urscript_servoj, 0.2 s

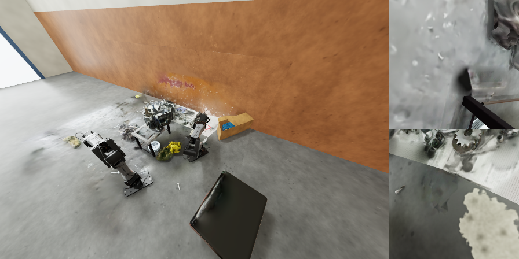R joints -47 42 30 -39 -29 7, 207 -365 138, 73 -8 -68, -49 -74 -45, 23. L joints 24 87 70 -55 28 -25, 329 324 159, 44 -31 -84, 59 -61 53, 17. Camera -491 77 903, 61 -38 -69, -52 -85 0
servoj([-0.8276, 0.7369, 0.5315, -0.6803, -0.5107, 0.1206]) # right
rq_move(190) # right
servoj([0.4247, 1.5198, 1.2157, -0.9578, 0.4831, -0.4419]) # left
rq_move(208) # left

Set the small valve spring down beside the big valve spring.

servoj([-0.8711, 0.8574, 0.5487, -0.5938, -0.3713, 0.0958]) # right
rq_move(193) # right
servoj([0.4429, 1.6835, 1.3686, -1.0084, 0.3411, -0.4577]) # left
rq_move(255) # left
